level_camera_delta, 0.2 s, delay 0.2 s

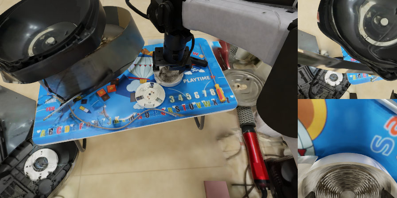R 62 435 332, 0 99 10, 100 -1 3, 68. L -346 139 185, 2 89 46, 100 -1 -3, 92. Camera 453, -1 89 47, 100 2 0

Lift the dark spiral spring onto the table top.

R500500500500500500493 L500500500
